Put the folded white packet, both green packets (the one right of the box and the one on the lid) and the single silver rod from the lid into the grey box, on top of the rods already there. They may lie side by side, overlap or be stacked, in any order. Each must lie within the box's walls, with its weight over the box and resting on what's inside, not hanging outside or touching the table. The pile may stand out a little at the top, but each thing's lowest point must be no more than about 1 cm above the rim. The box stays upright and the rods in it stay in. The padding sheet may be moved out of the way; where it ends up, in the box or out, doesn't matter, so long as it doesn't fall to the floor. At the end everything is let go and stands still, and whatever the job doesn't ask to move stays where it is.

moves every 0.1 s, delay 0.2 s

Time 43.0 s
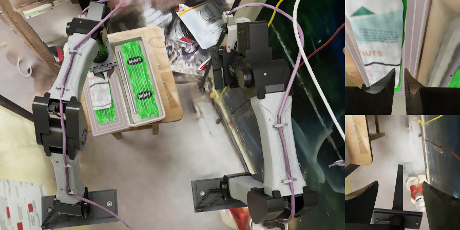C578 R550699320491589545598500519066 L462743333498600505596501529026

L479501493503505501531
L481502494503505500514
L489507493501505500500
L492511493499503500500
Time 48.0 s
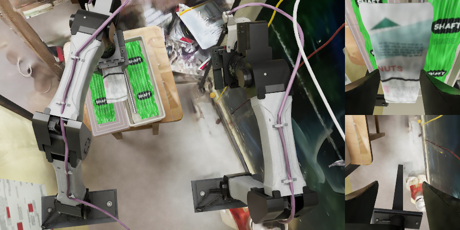C578 R550699320491589545598500519066 L469724331498599511597500522055

L540502501502494501490
L528501501502495502490
L516507502502496502490
L508510502502496502490
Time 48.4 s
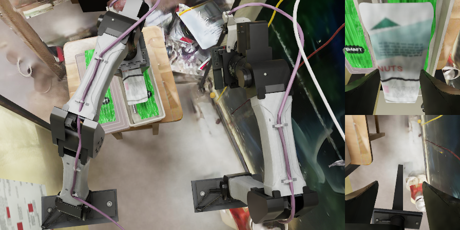C578 R550699320491589545598500519066 L484726330498599510597500525055

L505514501501497502490
L505516498
L505513498
L505509497
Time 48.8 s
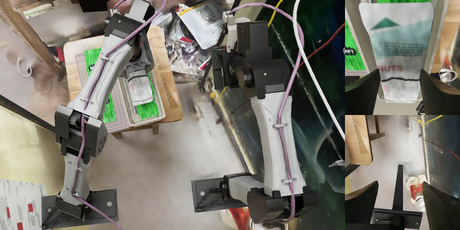C578 R550699320491589545598500519066 L487729331497599510596500528055

L505507498
L505508498
L505508498
L504508497
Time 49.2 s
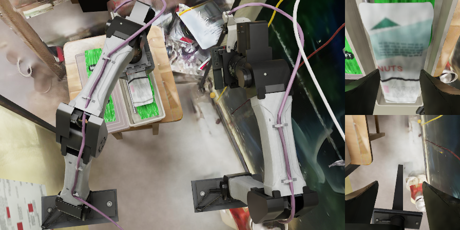C578 R550699320491589545598500519066 L487734331497600509596500528055

L504504497
L504501497
L505498499
L505498499
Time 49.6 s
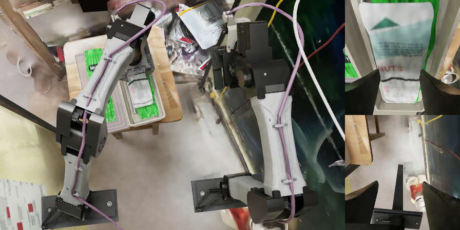C578 R550699320491589545598500519066 L487736330496600509596501529055

L505498499
L505498499
L505498499
L504498499
L503498499
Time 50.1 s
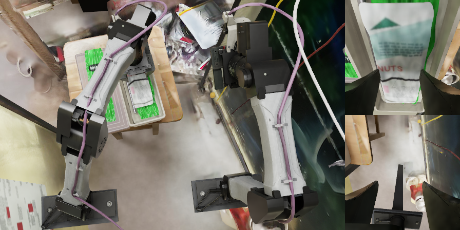C578 R550699320491589545598500519066 L487737330496599509596502529055

L501498499
L500498499
L500498499
L500498499
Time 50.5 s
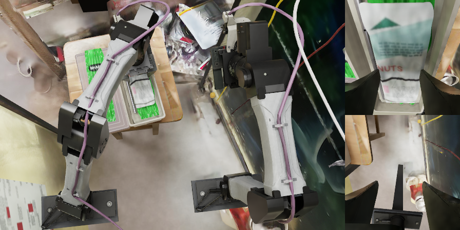C578 R550699320491589545598500519066 L488736330495599510596502529055

L500498499
L500498499
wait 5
L500499500501501499514
L500499500501500499514
L500499501500500499512
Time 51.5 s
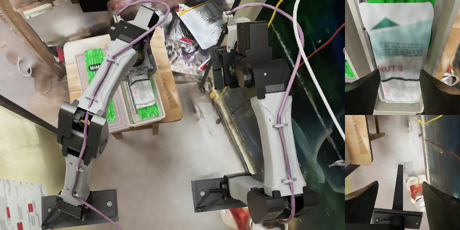C578 R550699320491589545598500519066 L488736330495599510596502529055

L501499502
L501499502
L501499502
L495482502
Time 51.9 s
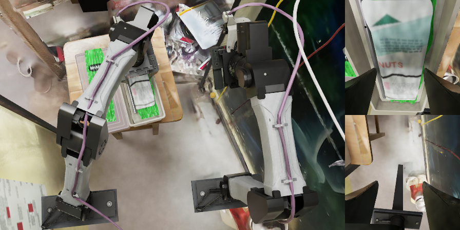C578 R550699320491589545598500519066 L488736329495599510596502529068

L489464502
L476469504502502500500
L464484507503503499500
L456496503
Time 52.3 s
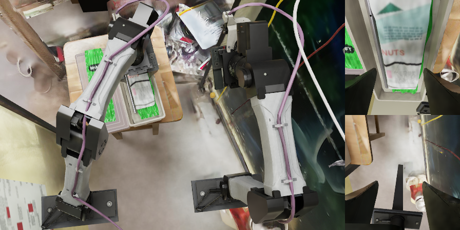C578 R550699320491589545598500519066 L487730329496599510596502528068

L452500499
L454501497499504501500
L457501497499505501500
L458508498499505500500
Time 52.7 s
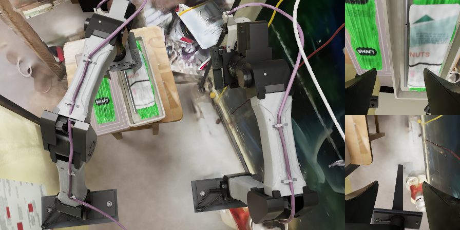C578 R550699320491589545598500519066 L474727330496599511596501528068

L460514497500505500500
L464517496499504500500
L476519495498503500500
L487519496
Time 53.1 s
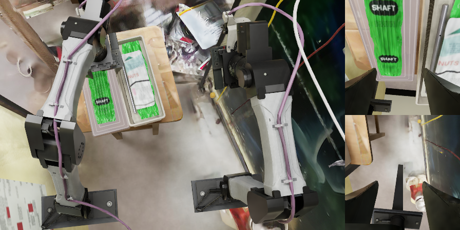C578 R550699320491589545598500519066 L463728330496599512597501525068

L494519496
L495516496
L494513497
L494512497
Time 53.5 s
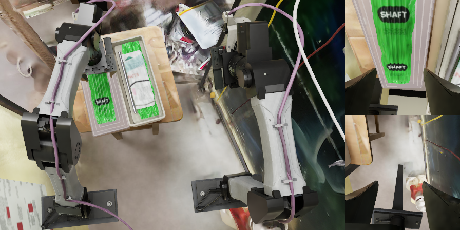C578 R550699320491589545598500519066 L458735330496599512597501523068

L494511497
L494511497
L494512497
L494511497
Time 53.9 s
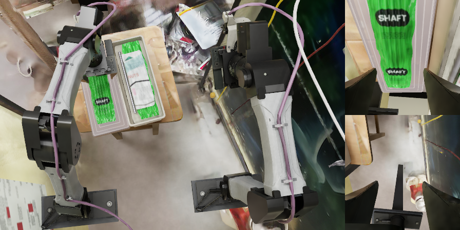C578 R550699320491589545598500519066 L458738329496599512598501522068

L494508496
L494505497
L494504497
L494504498
